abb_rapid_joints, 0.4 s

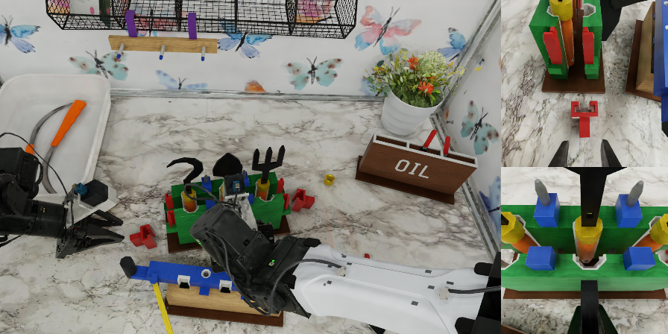R joints 54 99 57 -12 29 33, 310 -21 90, 71 13 -69, 18 -98 0, 14. L joints 4 104 56 -33 55 79, 321 195 68, 15 -81 -57, -98 -18 0, 29. Camera 1 -4 698, 59 -7 -80, -3 -100 6
T_ROB_R: MoveAbsJ [53.8,99.1,57.4,-11.6,29.5,32.8], vmax, fine, tool0;
T_ROB_R: g_MoveTo 14.1;
T_ROB_L: MoveAbsJ [3.9,104.1,56.1,-33.3,54.7,78.9], vmax, fine, tool0;
T_ROB_L: g_MoveTo 29.3;

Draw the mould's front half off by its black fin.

T_ROB_R: MoveAbsJ [56.9,96.5,50.9,-6.2,33.1,34.1], vmax, fine, tool0;
T_ROB_R: g_MoveTo 0.0;
T_ROB_L: g_MoveTo 29.8;
